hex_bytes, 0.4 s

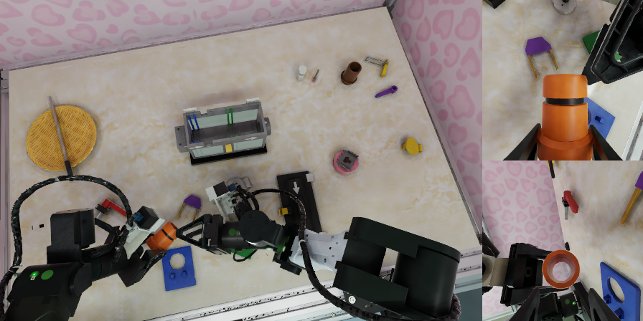R -115 680 28, -97 24 0, 24 96 -14, 48. L -180 687 7, 55 80 23, 67 -27 -69, 46. Camera 767, 0 96 28, 100 0 0

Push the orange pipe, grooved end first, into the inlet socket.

8007FB8008008008008017FC7FC8008067FB800A08
